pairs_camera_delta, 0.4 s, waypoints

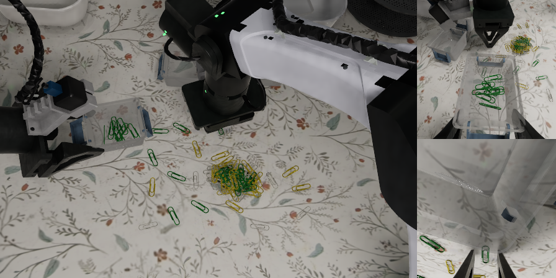R 16 -26 751, -5 36 93, 94 -29 17, 25. L -160 -9 670, 75 2 66, 28 90 -34, 56. Camera 704, 5 -36 -93

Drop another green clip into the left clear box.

R: position x=+1 y=+2 z=+1 rotation rx=-0.2 ry=+0.4 rz=+0.1 grip=-3 | L: position x=+0 y=-1 z=-1 rotation rx=+0.4 ry=+0.2 rz=+0.1 grip=-41
